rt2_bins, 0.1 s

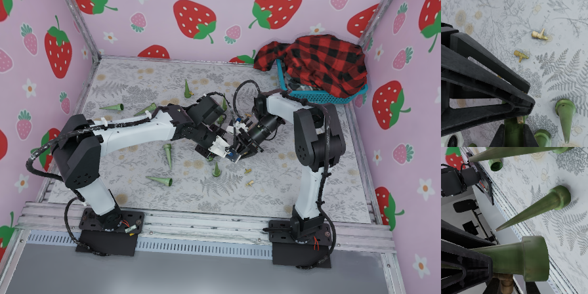R 208 -77 115, -55 67 -50, 9 -55 -83, 20. L 222 -45 126, 7 -55 -83, -76 51 -40, 16. Camera -186 -38 876, 49 1 -87, 6 -100 2

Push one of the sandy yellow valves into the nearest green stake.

0 129 127 129 128 127 128 193 128 128 128 128 128 128 255
